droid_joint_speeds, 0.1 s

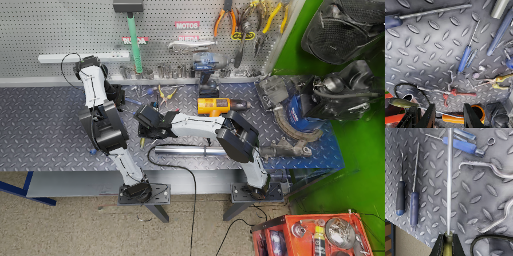R joints 64 116 86 -24 3 63, 242 231 102, 32 50 -80, 8 -86 -51, 12. L joints 22 107 97 -81 13 -57, 334 324 163, 7 -21 -98, 98 -17 10, 34. Camera -196 45 949, 47 -2 -88, -2 -100 1

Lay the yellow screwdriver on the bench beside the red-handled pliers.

[0.02, 0.71, 1.13, -0.98, -0.38, 0.04, 1.00, 0.07, 0.02, -0.06, 0.27, -0.25, 0.38, 0.63]
